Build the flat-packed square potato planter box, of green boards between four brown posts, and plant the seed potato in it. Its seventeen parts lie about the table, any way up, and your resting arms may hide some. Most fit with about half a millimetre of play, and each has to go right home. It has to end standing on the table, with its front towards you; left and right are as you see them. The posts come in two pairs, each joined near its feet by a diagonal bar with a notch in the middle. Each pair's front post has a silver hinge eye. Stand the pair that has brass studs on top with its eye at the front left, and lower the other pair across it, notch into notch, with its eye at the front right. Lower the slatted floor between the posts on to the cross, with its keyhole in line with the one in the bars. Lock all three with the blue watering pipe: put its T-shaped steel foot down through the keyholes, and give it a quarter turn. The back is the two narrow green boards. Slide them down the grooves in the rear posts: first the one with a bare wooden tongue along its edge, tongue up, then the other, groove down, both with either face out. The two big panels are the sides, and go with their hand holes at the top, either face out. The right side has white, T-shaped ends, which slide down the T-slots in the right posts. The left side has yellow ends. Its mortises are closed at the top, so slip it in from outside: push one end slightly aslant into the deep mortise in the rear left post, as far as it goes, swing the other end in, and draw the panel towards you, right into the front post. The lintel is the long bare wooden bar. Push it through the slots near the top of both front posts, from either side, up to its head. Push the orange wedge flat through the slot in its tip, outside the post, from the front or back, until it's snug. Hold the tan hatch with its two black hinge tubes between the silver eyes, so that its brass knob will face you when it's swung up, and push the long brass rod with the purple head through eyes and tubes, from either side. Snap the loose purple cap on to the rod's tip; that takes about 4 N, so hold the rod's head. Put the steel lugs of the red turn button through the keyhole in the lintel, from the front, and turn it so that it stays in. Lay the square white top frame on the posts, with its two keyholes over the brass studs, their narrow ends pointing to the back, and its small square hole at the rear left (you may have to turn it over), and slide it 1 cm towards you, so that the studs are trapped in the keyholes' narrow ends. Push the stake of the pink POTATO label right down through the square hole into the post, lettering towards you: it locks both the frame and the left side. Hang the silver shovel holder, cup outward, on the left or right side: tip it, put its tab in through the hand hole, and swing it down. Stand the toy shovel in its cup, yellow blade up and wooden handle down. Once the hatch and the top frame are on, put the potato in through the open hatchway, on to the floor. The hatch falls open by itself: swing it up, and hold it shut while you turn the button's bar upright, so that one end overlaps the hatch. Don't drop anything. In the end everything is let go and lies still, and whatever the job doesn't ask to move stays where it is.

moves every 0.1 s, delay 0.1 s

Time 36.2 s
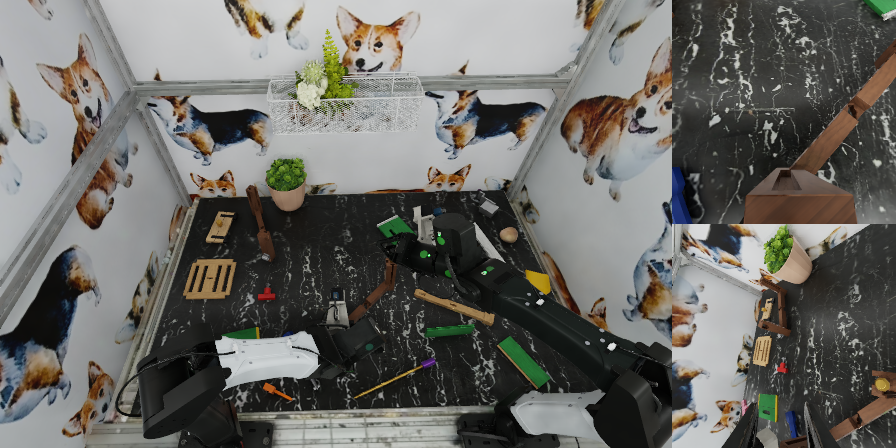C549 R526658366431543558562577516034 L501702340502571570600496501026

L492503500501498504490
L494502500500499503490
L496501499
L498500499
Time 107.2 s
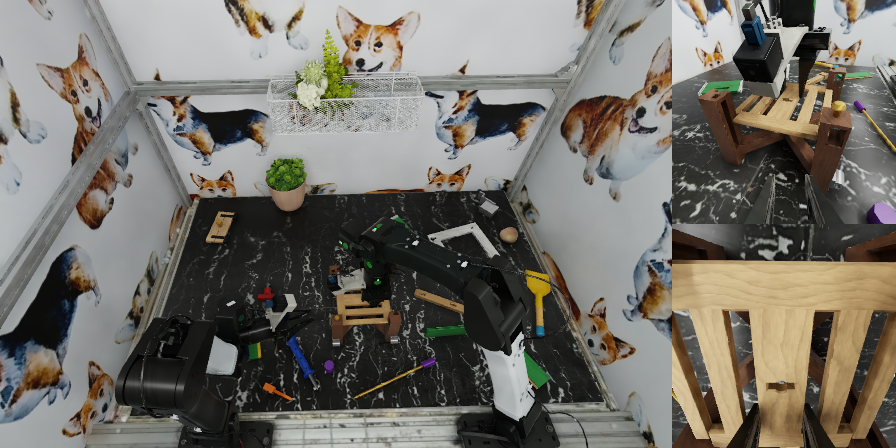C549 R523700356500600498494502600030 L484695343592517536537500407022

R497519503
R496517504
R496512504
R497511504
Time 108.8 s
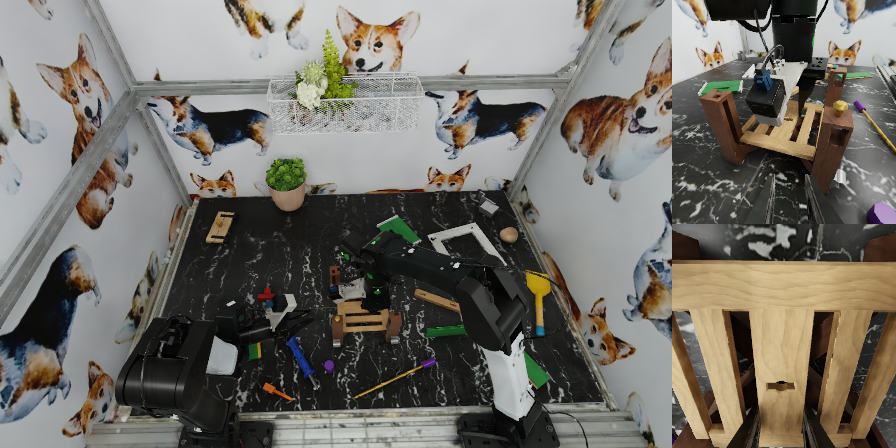C549 R523710356499600499494501600030 L484695343592517536537500407022

R498507502
R498503502
R498503502
R498503502
R498503502
R498503502
R498503502
R498503502
R498502502
R499502501
R499502501
R499502501
R500501500
R500500499
R500500499500500500514
R500500499500500500507
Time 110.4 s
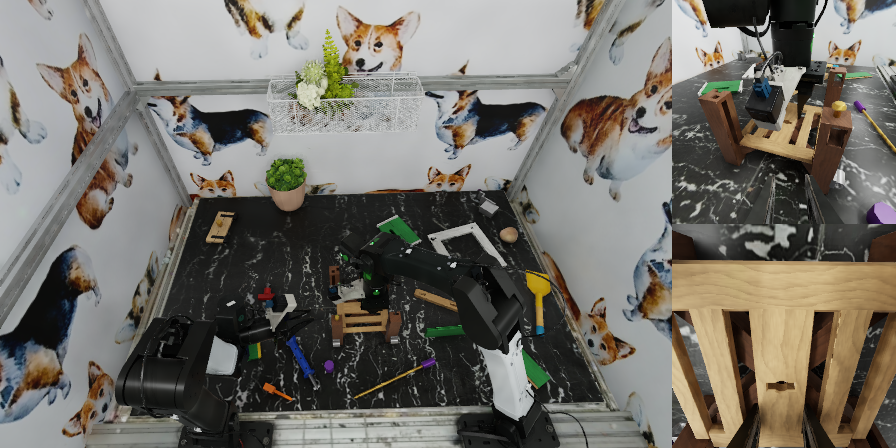C549 R523711356500600499493501600030 L484695343592517536537500407022

R500500499500500500506
hold
hold
hold
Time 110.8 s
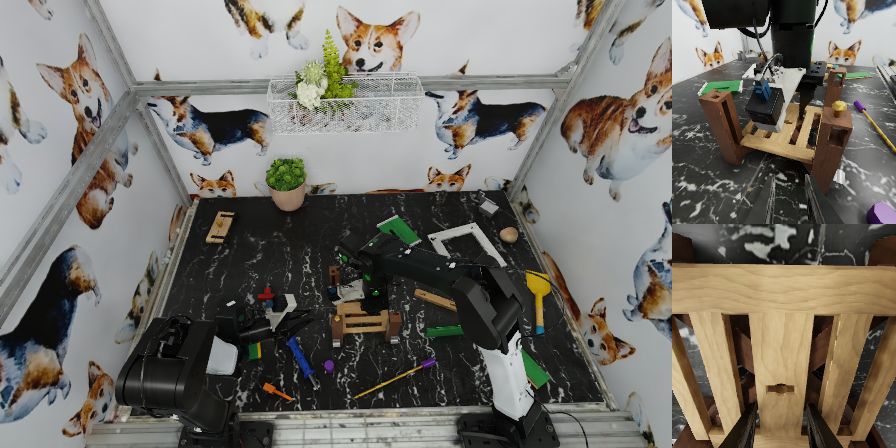C549 R523711356500600499493501600037 L484695343592517536537500407022

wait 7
R501488499 L499498515500498501500
R501478499 L498496530499497503500
R502470499 L498495540499497504500
R496457498502503501500 L497496544497496505500
R493448496505506500500 L496500541495496506500
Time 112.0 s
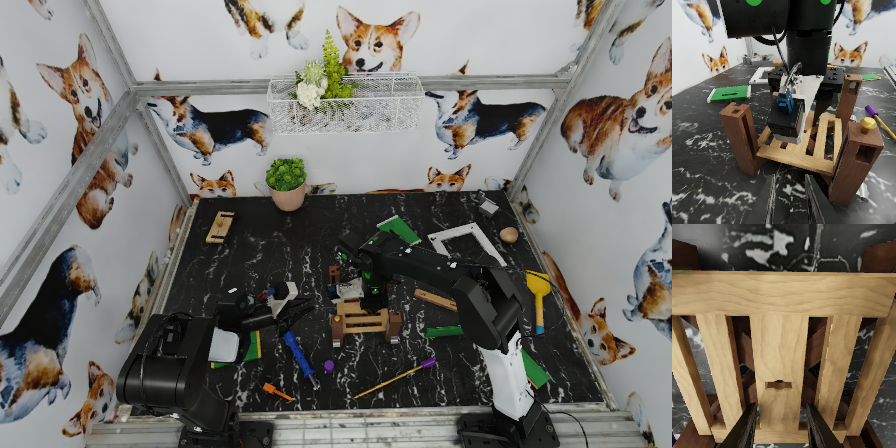C549 R522709357499600500493500600037 L485692351591517537537503407022

R491443493506507500500 L495501539493495506500
R488442488509510500500 L493498541493495507500
R488441485512513501500 L492496542493494508500
R490445485513515501500 L491497539493495508500
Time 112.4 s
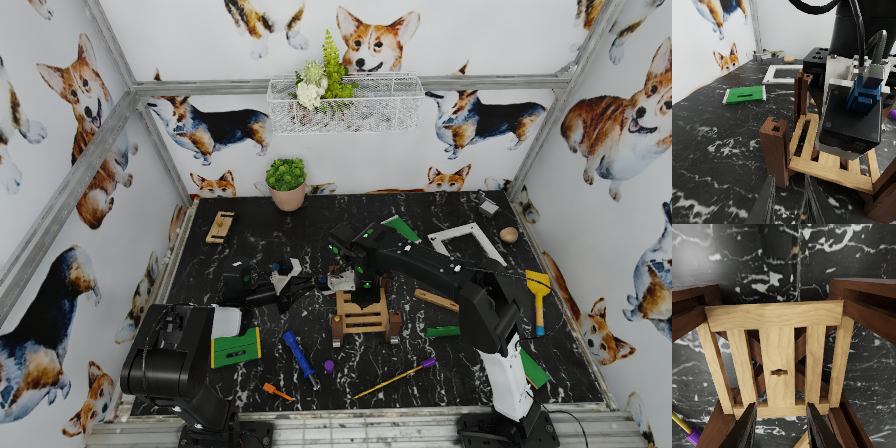C549 R516699355498600504500496600037 L485688364590522538539503408022

R488445482515518503500 L489492542492494509500
R485445481517521506500 L488489545491494510500
R486450479517522508500 L487483542491495511500
R487454480517522510500 L486481536490495512500
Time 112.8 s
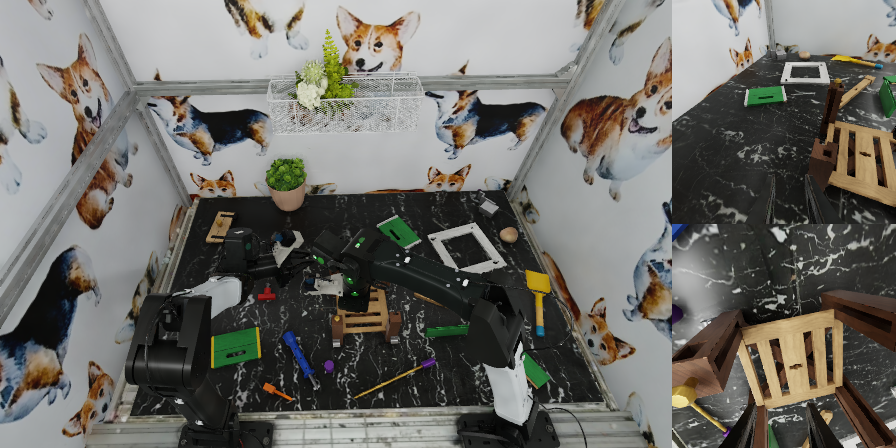C549 R509689348497599515513486598037 L483680378587529541541504409022

R491460486516520510500 L486488525489496511500
R489468485516521513500 L488501513489496508500
R486475482516522515500 L490513503490497505500
R482481478516523518500 L492518499491498503500
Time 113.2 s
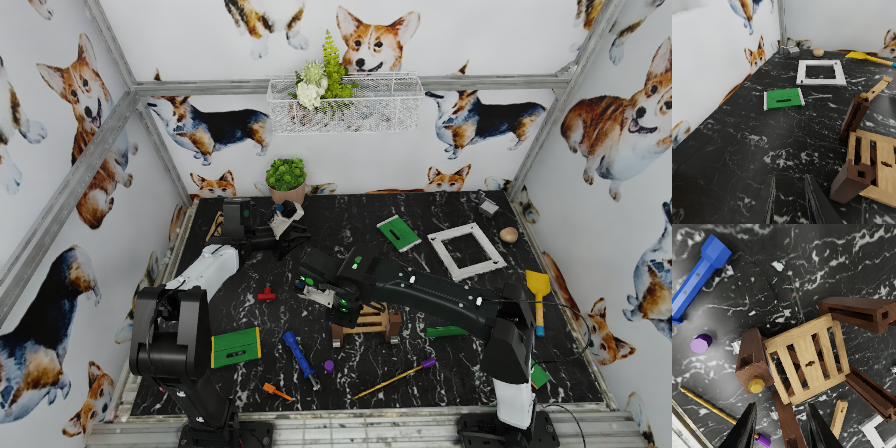C549 R504683339492596527530477592037 L482672387583537542543504410022

R477483479516524521500 L493513501494498503500
R475489483515525525500 L494509503497498502500
R473493487515525527500 L494505504499498502500
R472499491514524528500 L495502505
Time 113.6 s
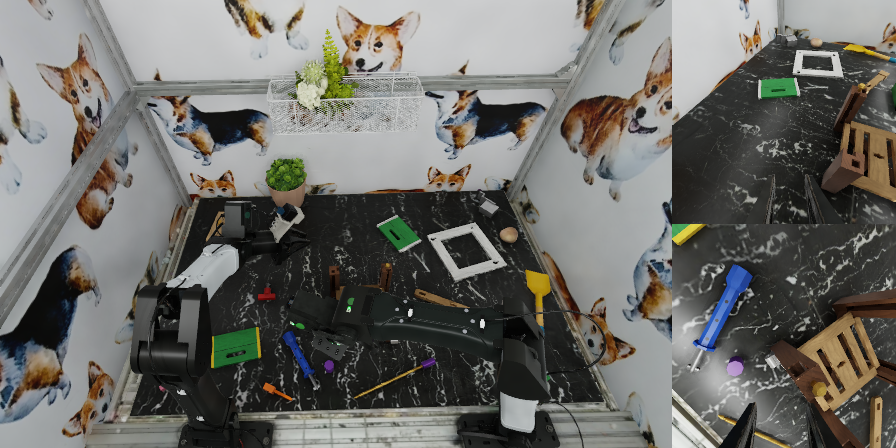C549 R497687328486592538549473583037 L481675386582541540544500410022

R469501494513523529500 L497501504
R474494500511518526500 L499499503
R473496504510517526500 L500498501
R472501505509516525500
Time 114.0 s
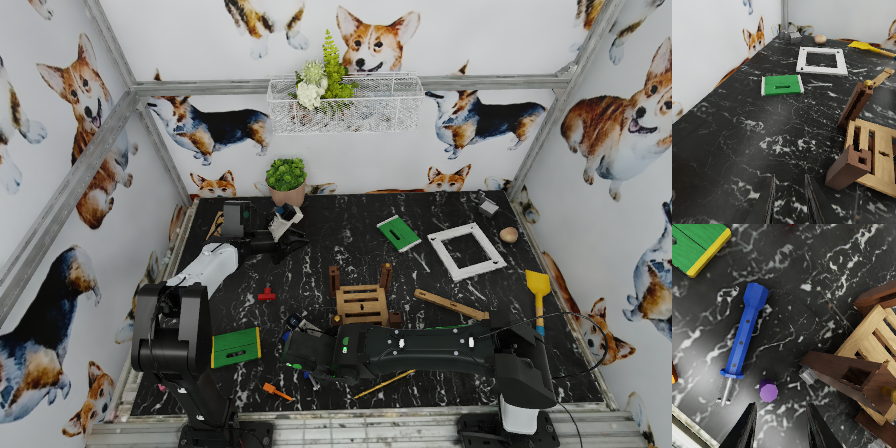C549 R491696322477585547566479572037 L480676387581542541545500411022

R472506504508515523500
R474509504507513520500
R477509506506511517500
R481505508506510515500
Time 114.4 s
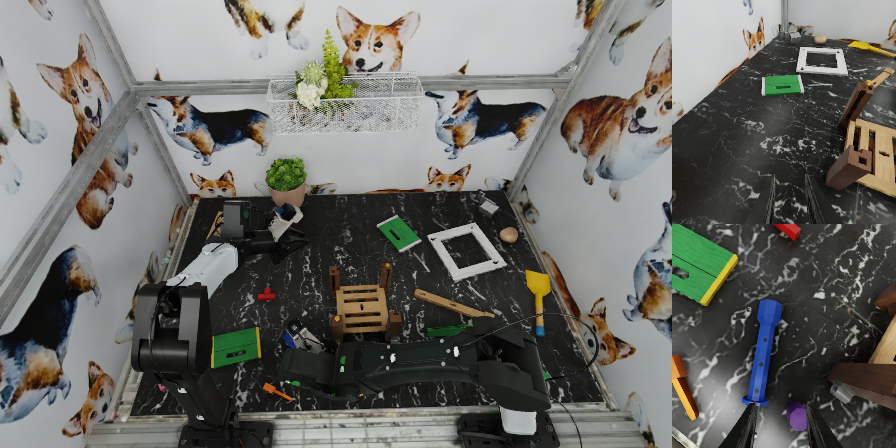C549 R485703320469580552576489564037 L480676387581542541545500411022

R483500508506509514500
R485497507506507512500
R488495507506506510500
R489495507506505508500
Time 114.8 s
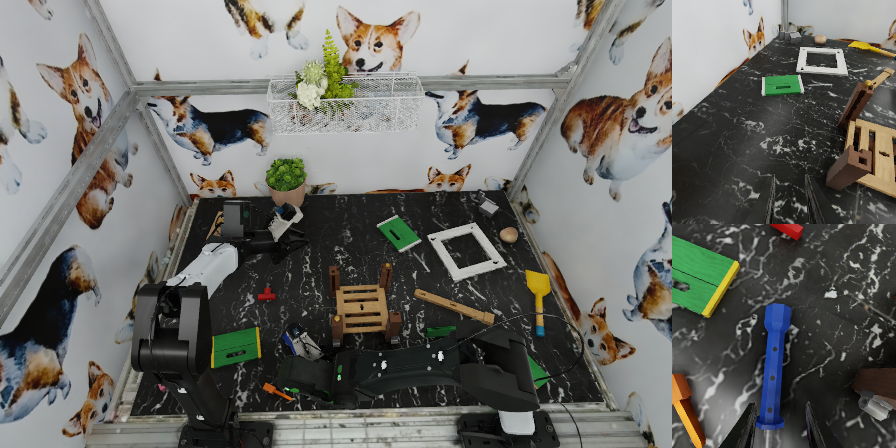C549 R482708320464576554581496559037 L480676387581542541545500411022

R491495506506505507500
R492496506505505506500
R493497505505505506500
R494495506505505505500
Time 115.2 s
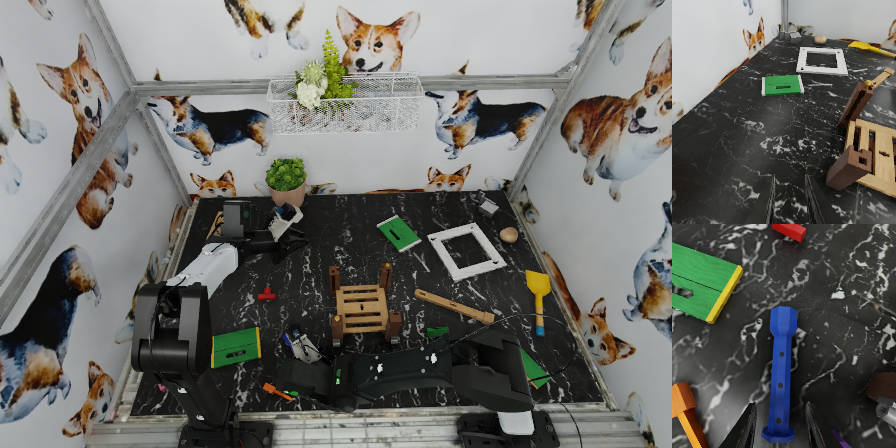C549 R480710320462574555582500557037 L480676387581542541545500411022

R495492506505504504500
R497490506506504503500
R497489506506503503500
R498489506506503502500
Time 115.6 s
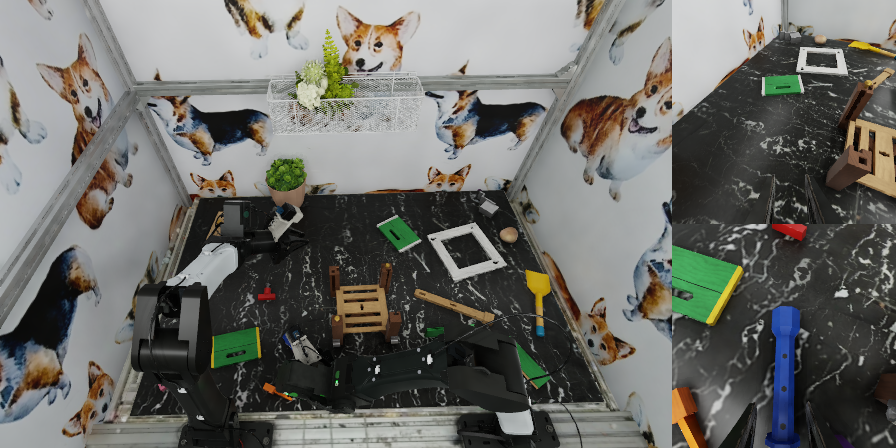C549 R479711320461574555583501556037 L480676387581542541545500411022

R498490506505503502500
R499491505504503501500
R498492504503502501500
R498494502
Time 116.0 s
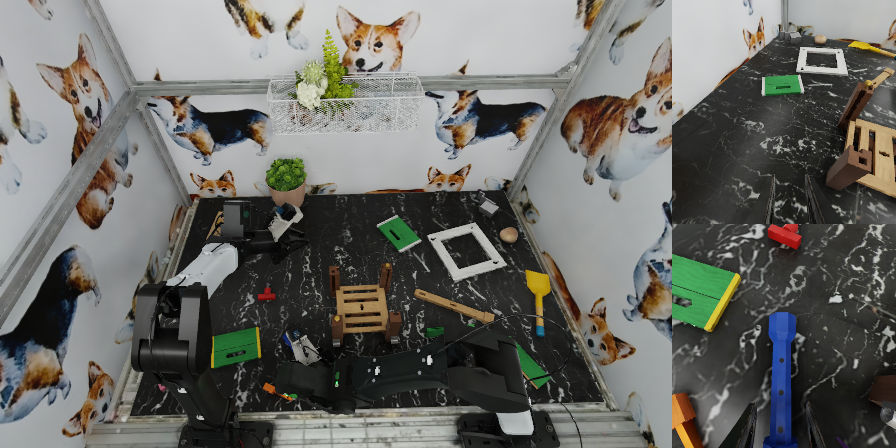C549 R479710321462572559584500555037 L480676387581542541545500411022

R497494501
R497495500
R497496500
hold
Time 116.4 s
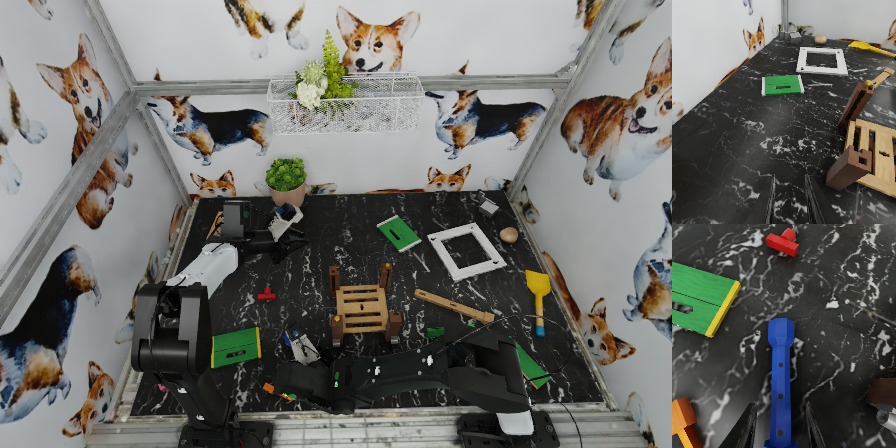C549 R479709322462570560584500554037 L480676387581542541545500411022

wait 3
R497509507
R494516513
R491520517
R493517514
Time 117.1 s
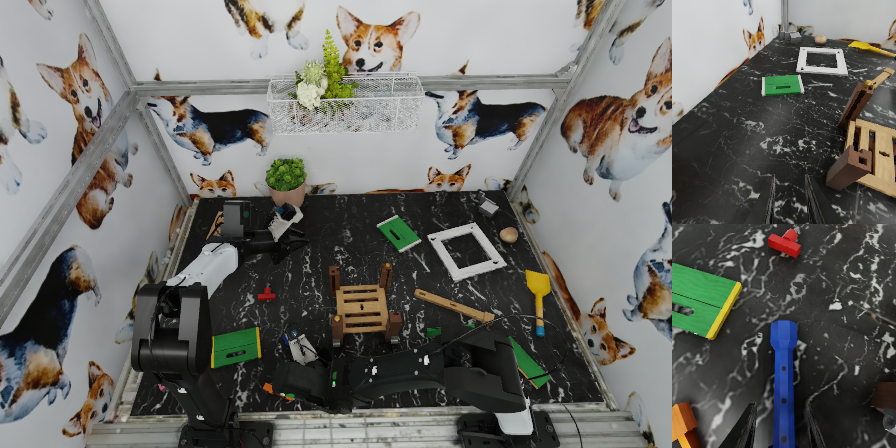C549 R478711323462570560584499554037 L480676387581542541545500411022

R491512512
R489507510
R488508510499498502500
R491507507
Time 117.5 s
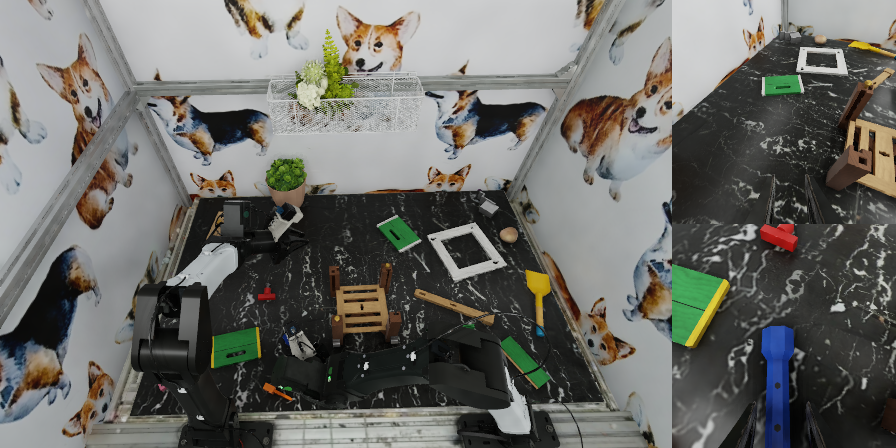C549 R476715326463571561585499553037 L480676387581542541545500411022

R493507508
R494507507
R493508507
R493509508
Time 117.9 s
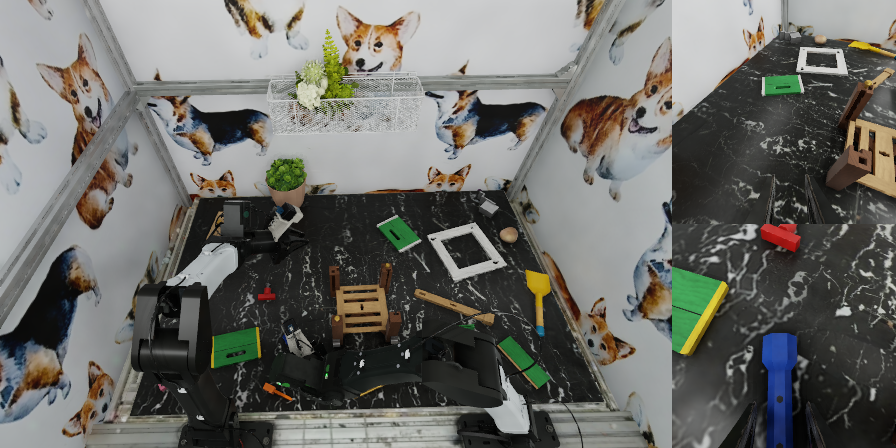C549 R475717328463571560585499553037 L480676387581542541545500411022

R493509508
R493506506
R495504505
R495502503
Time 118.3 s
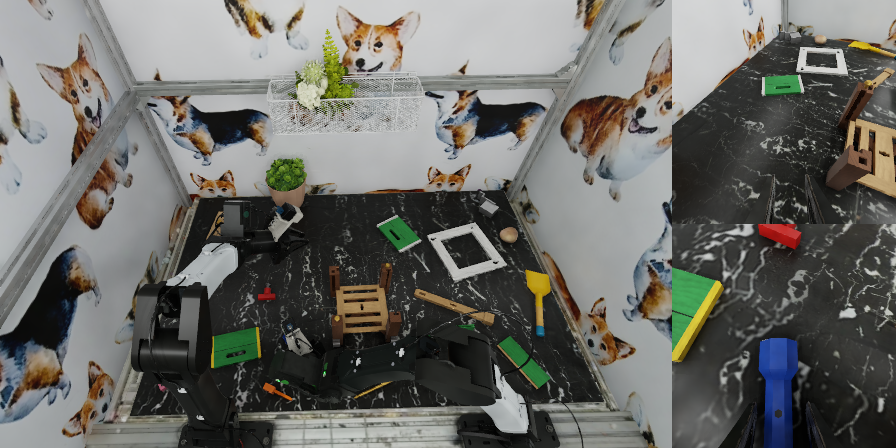C549 R474719329464571560585499553037 L480676387581542541545500411022

R496502503
R496502503
R496502503
R497502503
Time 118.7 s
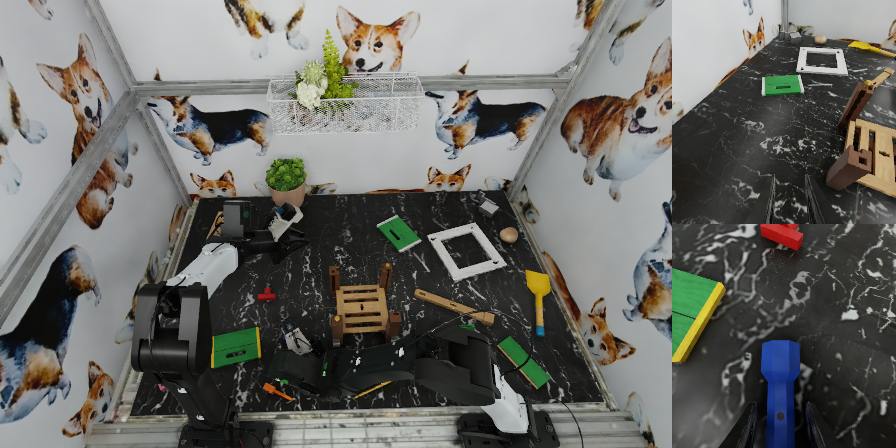C549 R474719330463571560584499554037 L480676387581542541545500411022

R498502501
hold
hold
hold
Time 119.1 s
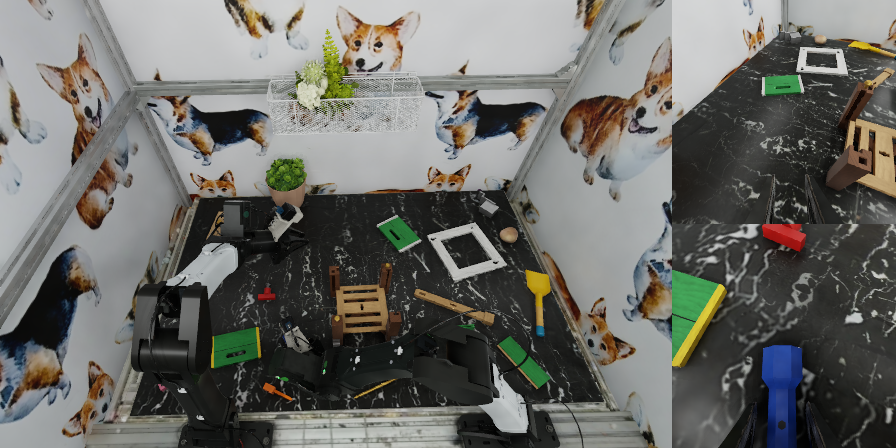C549 R473719330462571559584500554037 L480676387581542541545500411022

hold
hold
R501501500501500500464
R501501500501500500464
R501495500500500500484
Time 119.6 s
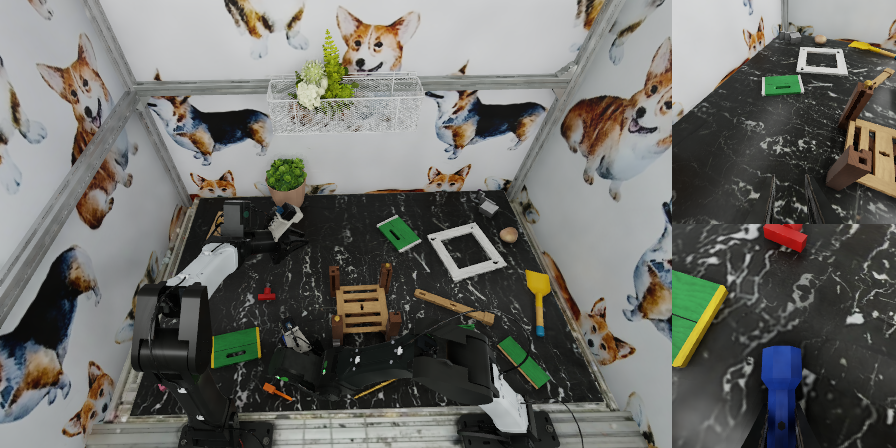C549 R473719330461571559584500554017 L480676387581542541545500411022

R502489501500500499484
R503477500500500499484
R503466500
R502466500
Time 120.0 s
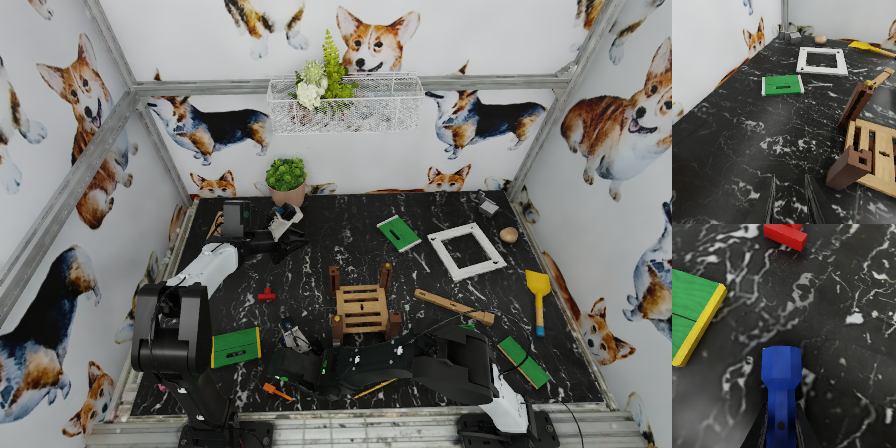C549 R473719330463572559584499555017 L480676387581542541545500411022

R500468500
R500473500501500503490
R500478500
R500479500
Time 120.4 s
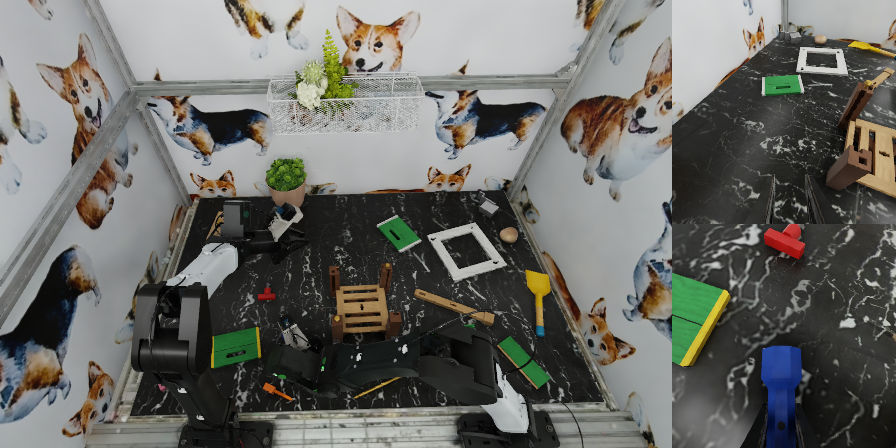C549 R473716330463572559584498555017 L480676387581542541545500411022

R500479501
R499480501501501503490
R499485501
R499494500
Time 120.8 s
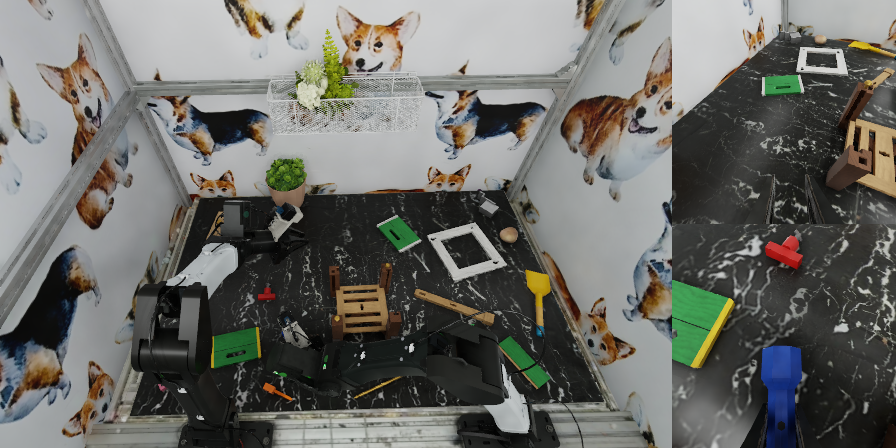C549 R473711330462571559584499555017 L480676387581542541545500411022

hold
R501502501
R501502501
R501501501
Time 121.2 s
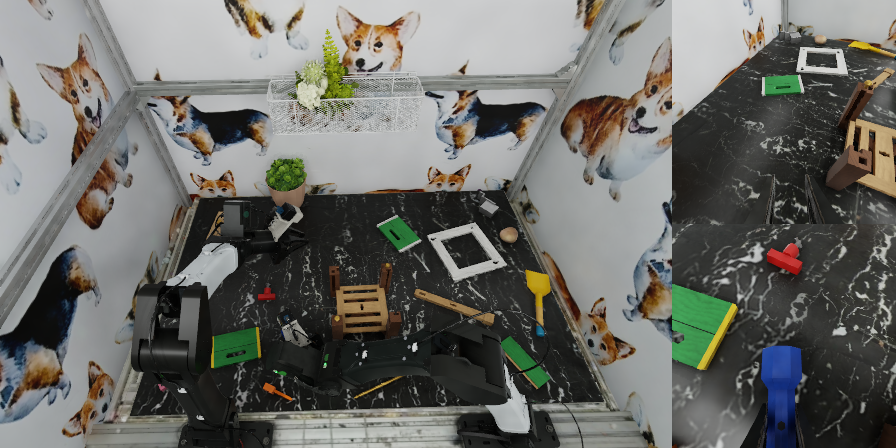C549 R473710330462571559584500555018 L480676387581542541545500411022

hold
hold
hold
hold
hold
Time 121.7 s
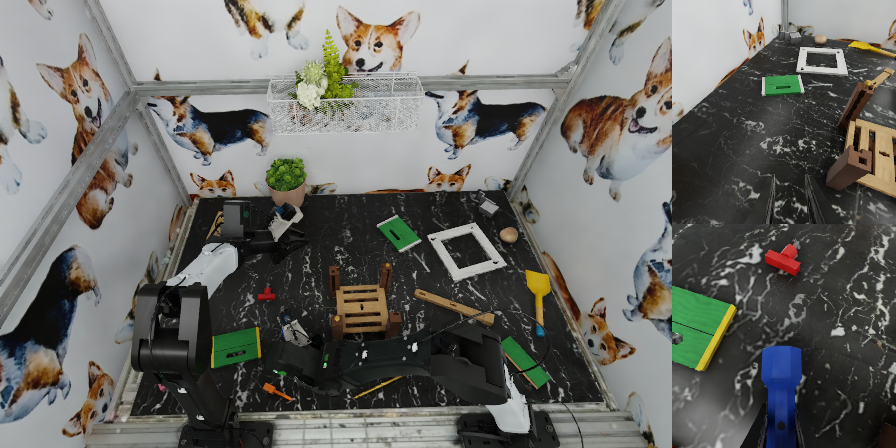C549 R473710330462571560584500554018 L480676387581542541545500411022

hold
R508482492501498500490 L495484488497494497511
R516462483502497501490 L491467476494489495511
R527444482506495503490 L496456467490483492509
R533434483509493504490 L503455466487480491500
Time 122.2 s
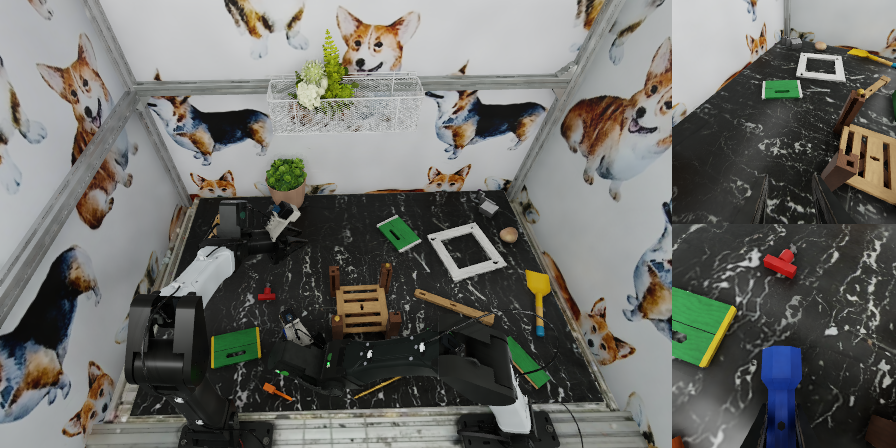C549 R476705329461570560584500555018 L479669383581539544549498413033

R539438493513492504490 L510466469483477490505
R542446501515491502490 L513478472479476489500
R543453507518488502490 L513483475477474489500
R540451511520486504490 L511483479477472489500
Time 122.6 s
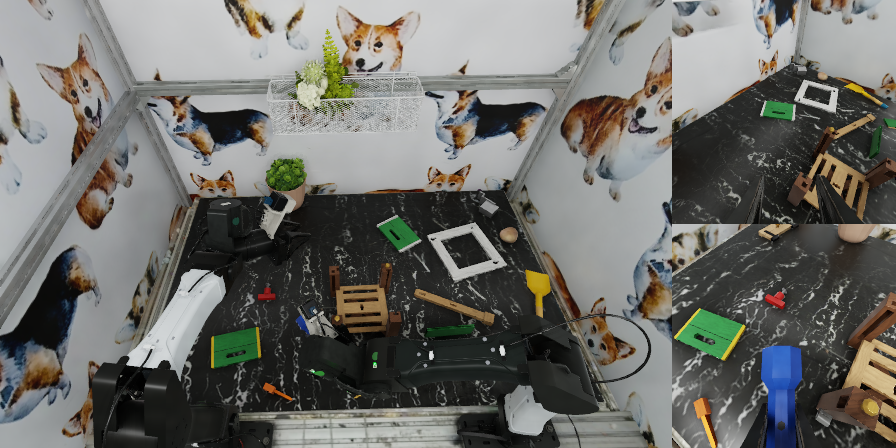C549 R488683326451559564580500561018 L483650372576534556562487423038

R537450516522485507490 L510483481477471489506
R532448517523484508490 L509481483478471490506
R526451516523482509490 L508476486480470490505
R522453515523480508490 L508475486481469490500
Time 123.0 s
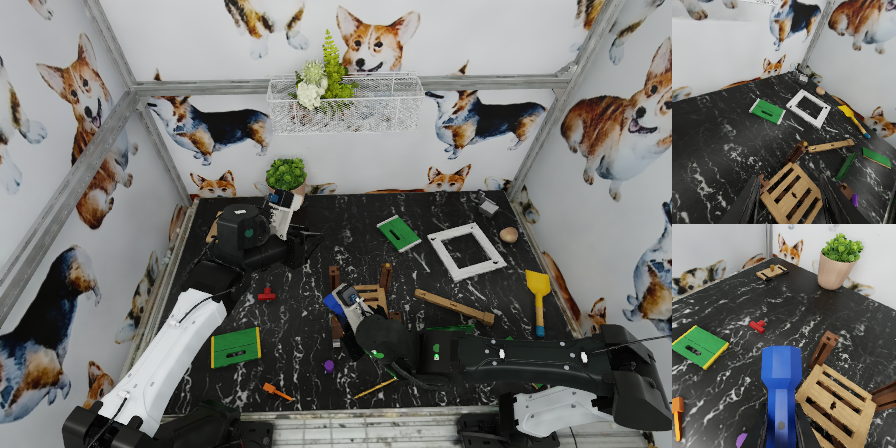C549 R504668333442543569574493567018 L490641363568536564573468440044

R519456514524479508490 L507478487481468490500
R517457513524478508490 L506482488481467491500
R514460511525477508490 L505485490481466492500
R512461511526475508490 L505489493481466493500
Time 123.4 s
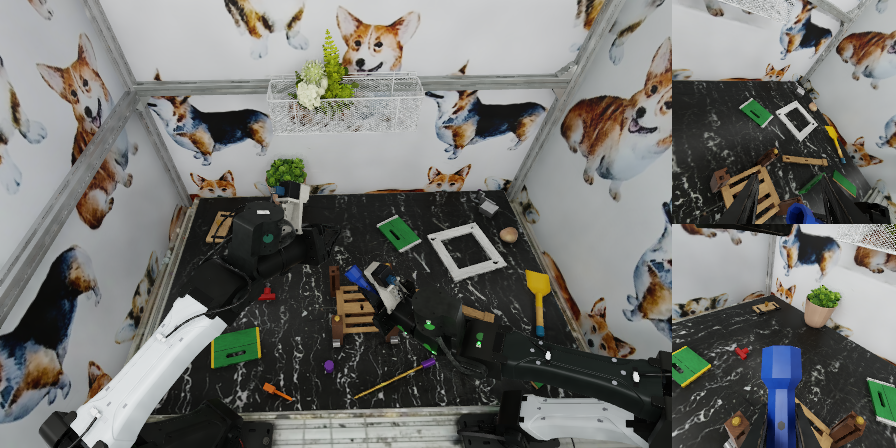C549 R515655342432524570568484572018 L498627356559537571578451461046

R509463510526474508490 L506497496481466494500
R507463509527473508490 L506501497481466495500
R503464507527473509490 L508513505483468496500
R500467507528472509490 L511523512484469496500
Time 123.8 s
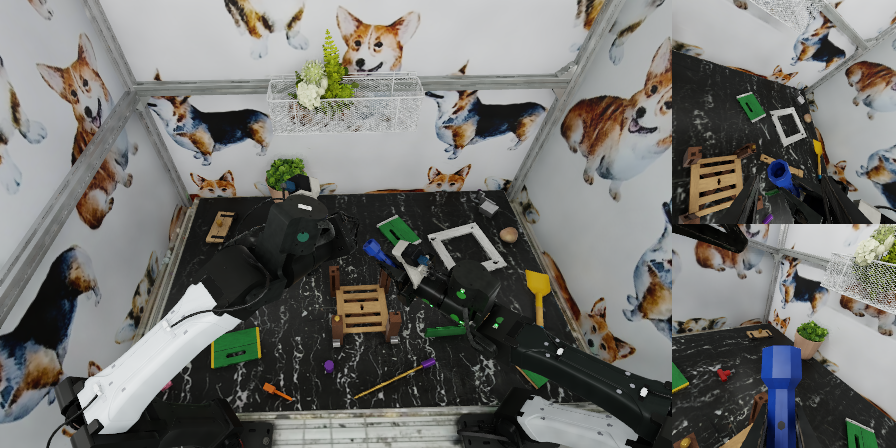C549 R524645353423505564561475575018 L506619352547543577577438488046

R494475510527473508490 L502528513489476499500
R491479510527474507490 L496523509493482502500
R489479501523478506490 L490513505497488503500
R484477495521482506490 L491507503500492503500
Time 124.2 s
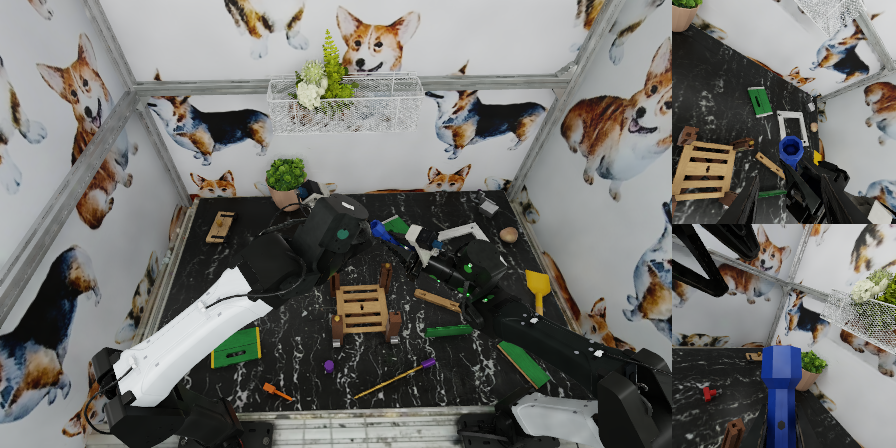C549 R525643363414491550550466580018 L510624354535551579575434509046

R481476492518486506490 L494506503500494503500
R480483495515488505490 L495507502500495504500
R482493498511491503490 L496507502500496504500
R485496497508492503490 L498506502500498504500
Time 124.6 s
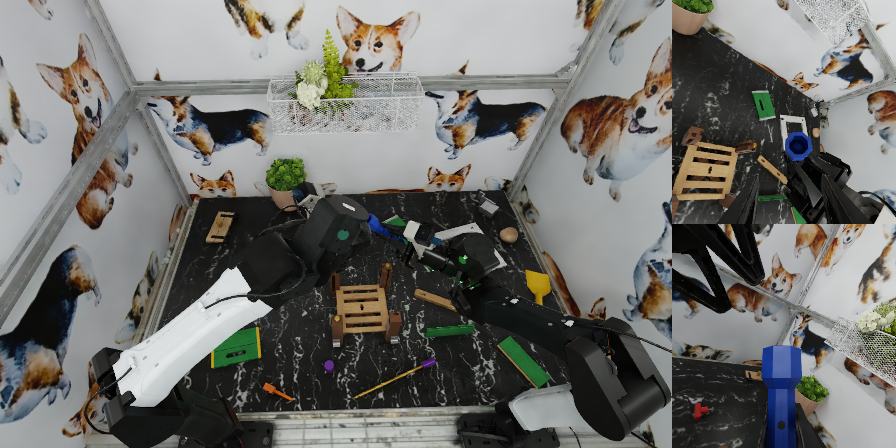C549 R521639365410481539544458579018 L508624355531551580574434513046

R487496497507493502490 L499505502
R487496497507494502490 L500504501
R487497497506494502490 L501502500
R487500498505494501490
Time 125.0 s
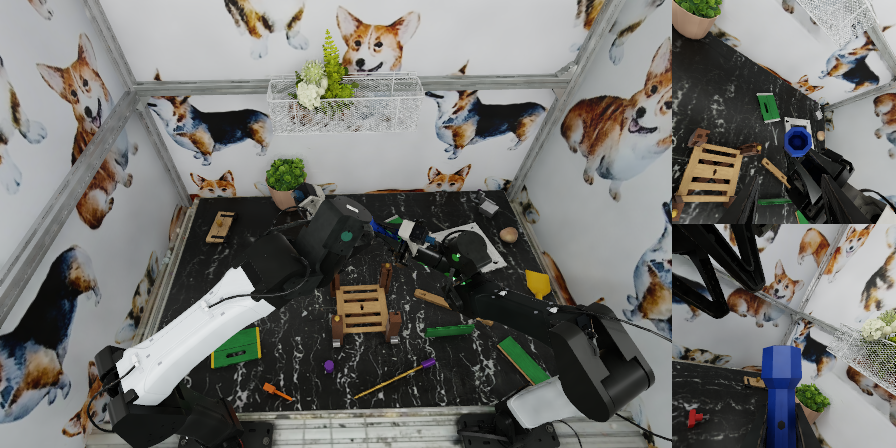C549 R518639367409478536542455579018 L508625355528552581576436514046

R489500498505495501490
R491500496504495501490
R493499495504495501490
R494499494503495500490
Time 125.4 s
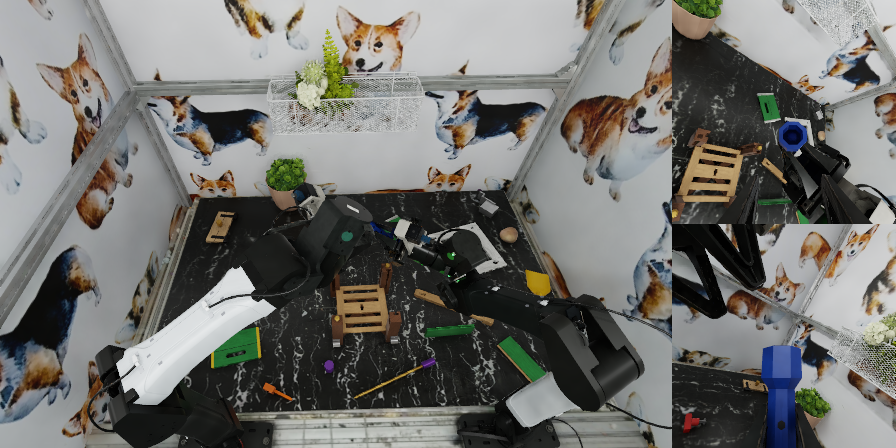C549 R516639368409476535542454578018 L508625355528552581576436514046

R494500494503496500490
R494501494502496500490
R495501495502496500490
R495502496502496500490
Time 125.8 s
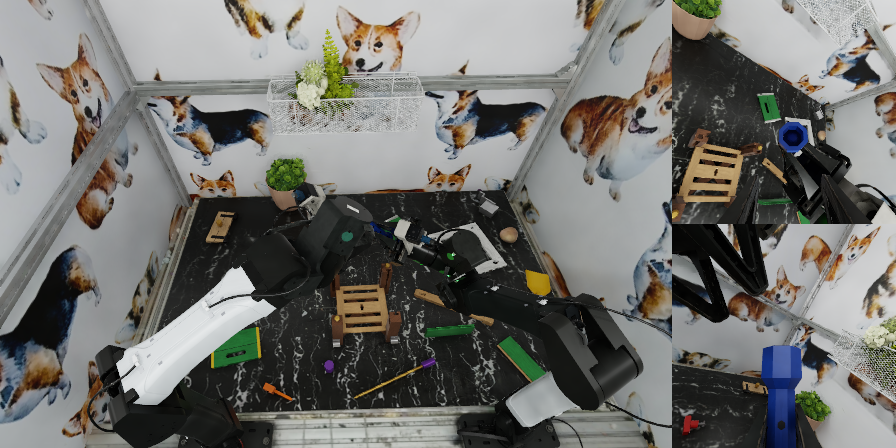C549 R516639367409475533541453578018 L508625355528552581576437514046

R497502497
R498500498
R500499498
hold
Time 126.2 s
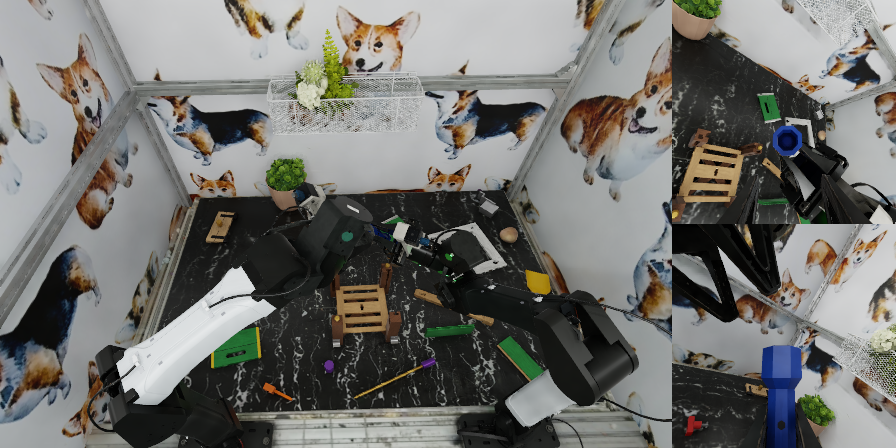C549 R515639366408475530539452579018 L508626355528552581576437514046

hold
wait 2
L503506509
L506511516499499499500
L507514521
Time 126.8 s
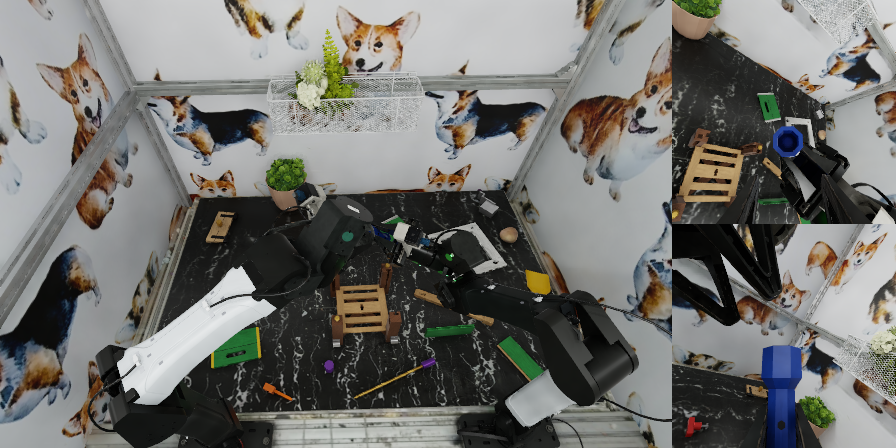C549 R515639366408474529539452579018 L508626355529552580576437514046

L505510518
L504506516
L504501514502500497500
L503501515502500498500
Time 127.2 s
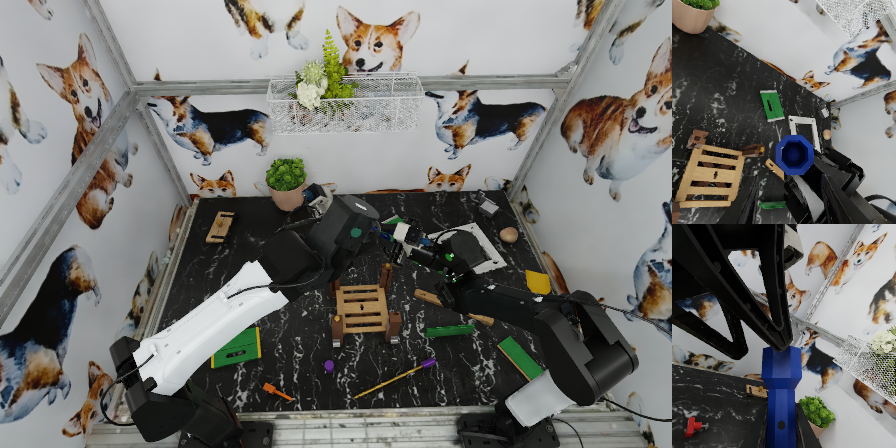C549 R515639366408474529539452579018 L511631359528554579577438515046

L502501513
L502502512
L502501512
L501501513502499498500
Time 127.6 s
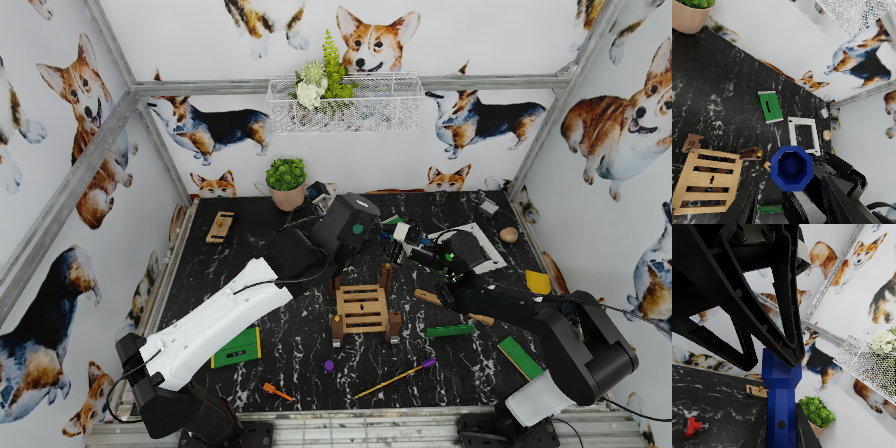C549 R515639366408474529539452579018 L512632362529554579577438514046

L501502514501499498500
L501502512
L500501510
L500498507502499498500
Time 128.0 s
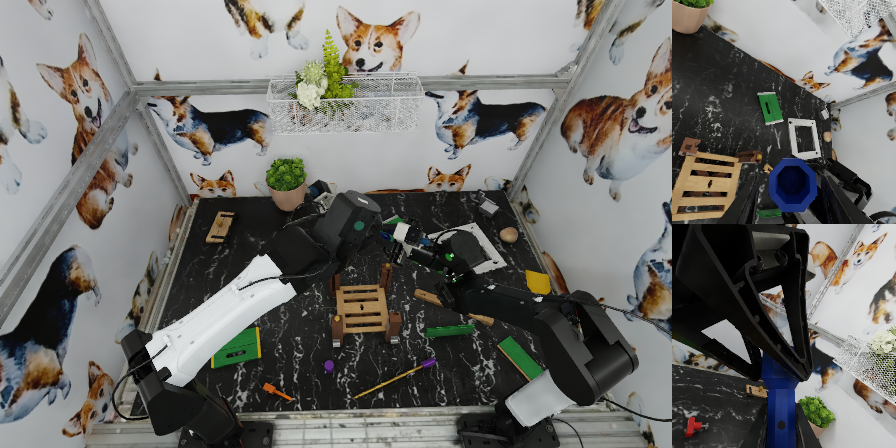C549 R515639366408474529539452579018 L512634364529554579577438514046

L499497506502499498500
L498497506502498498500
L498497506502498498500
L498498505
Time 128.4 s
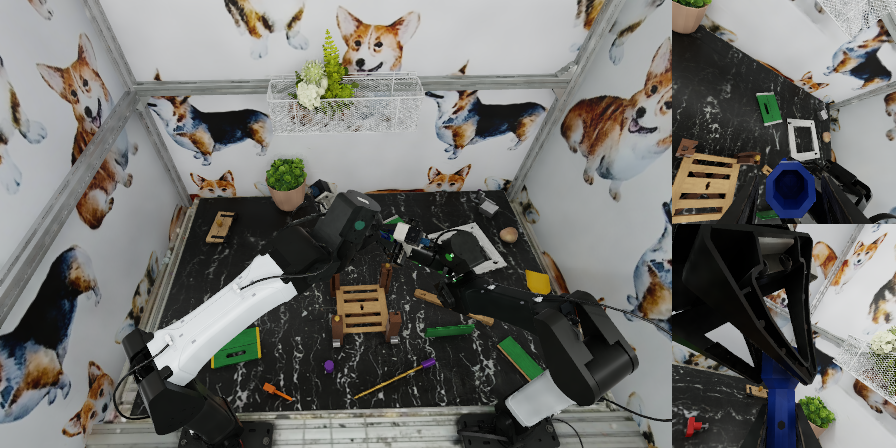C549 R515639366408474529539452579018 L513634365529554579577438514046

L498498504
L499498502
L499498501
hold
